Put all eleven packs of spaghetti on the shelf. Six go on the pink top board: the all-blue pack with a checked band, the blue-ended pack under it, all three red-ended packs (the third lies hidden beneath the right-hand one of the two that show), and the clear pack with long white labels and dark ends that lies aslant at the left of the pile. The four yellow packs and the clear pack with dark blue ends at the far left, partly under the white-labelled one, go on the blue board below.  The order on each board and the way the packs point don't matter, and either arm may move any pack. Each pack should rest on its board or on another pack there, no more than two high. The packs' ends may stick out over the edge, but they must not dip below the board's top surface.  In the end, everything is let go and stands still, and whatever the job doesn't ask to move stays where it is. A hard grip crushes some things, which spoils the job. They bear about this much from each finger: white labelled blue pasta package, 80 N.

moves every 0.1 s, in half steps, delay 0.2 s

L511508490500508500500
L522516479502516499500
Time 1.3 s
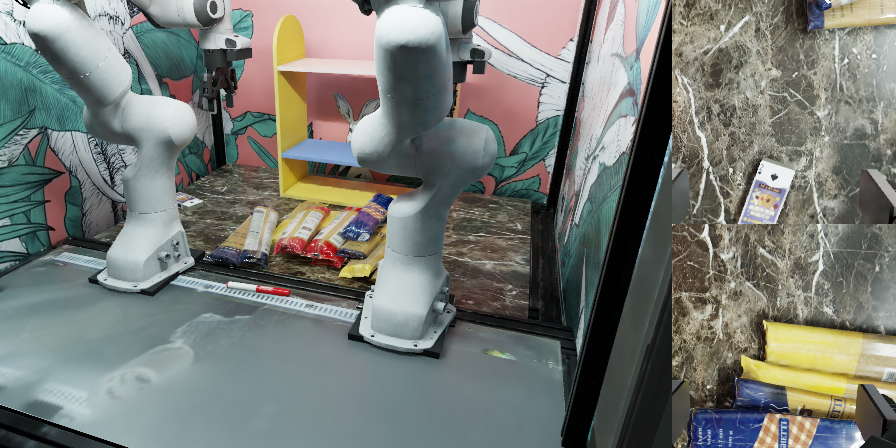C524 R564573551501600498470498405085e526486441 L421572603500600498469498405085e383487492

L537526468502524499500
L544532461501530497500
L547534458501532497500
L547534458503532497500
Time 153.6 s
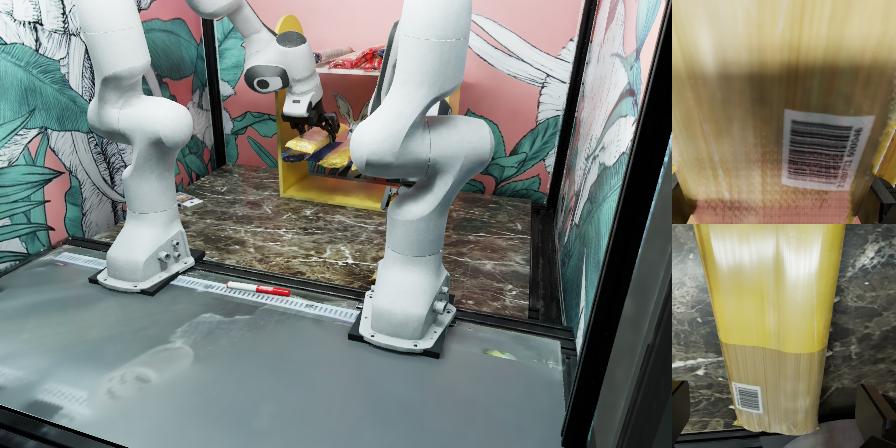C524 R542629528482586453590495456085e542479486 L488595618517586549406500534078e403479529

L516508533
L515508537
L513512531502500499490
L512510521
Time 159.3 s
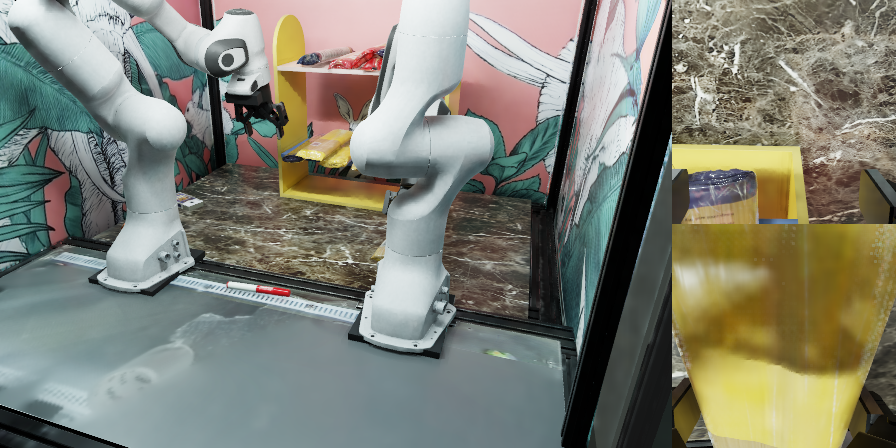C524 R542631529482586453591496458073e542480489 L451589601509596527406500533085e372485502

R500480500
R500480500
R502484499
R502490499
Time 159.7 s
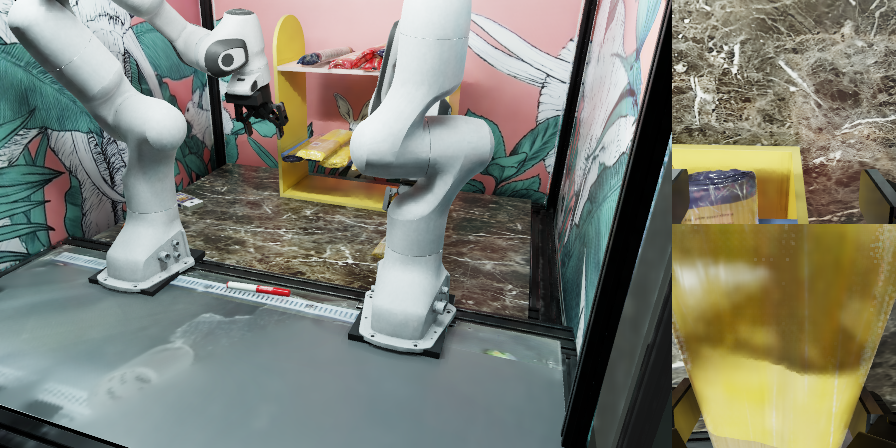C524 R542628529482586452591496458073e542479486 L451589601509596527406500533085e372485502

R502494499
R499496498
R499496498
hold
hold
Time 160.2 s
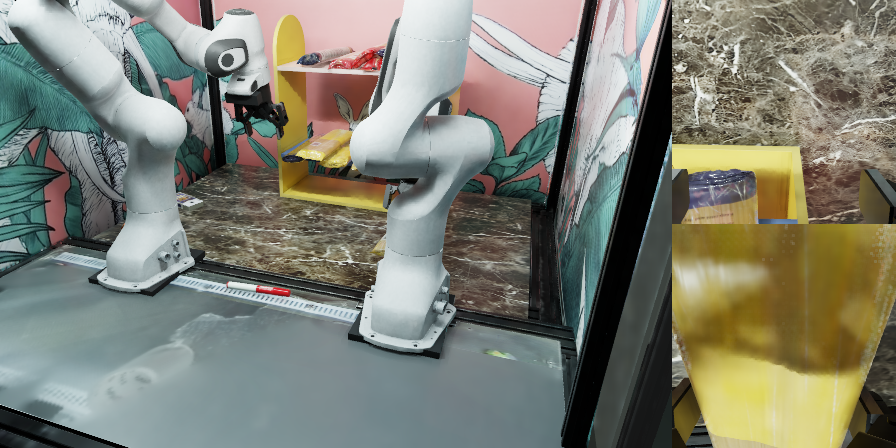C524 R542627529482586452591496458073e542479485 L451589601509596527406500533085e372485502

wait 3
R499494503502506499490
R496490506502512499490
R491480510503522501490
R488474513503530501490
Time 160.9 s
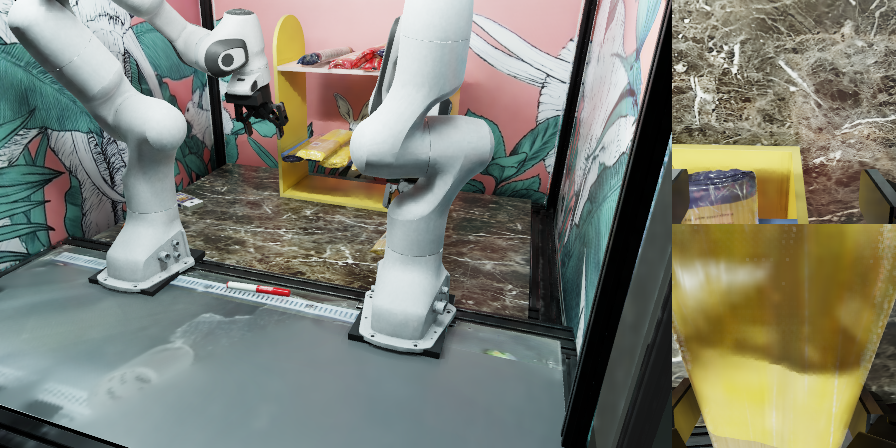C524 R542626529482586453590495457073e543479484 L451589601509596527406500533085e372485502

R486468515503536501490
R484466516504538501490
R484468516504538501490
R484468516504538499490
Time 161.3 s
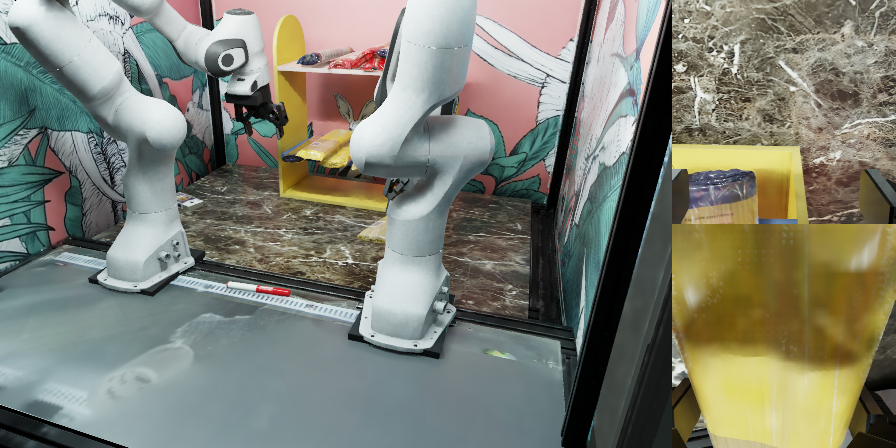C524 R539620532472587460577496436073e544478475 L451589601509596527406500533085e372485502

R484468514502538499490
R483468517502536499490
R483468517504536499490
R483468519504538499490
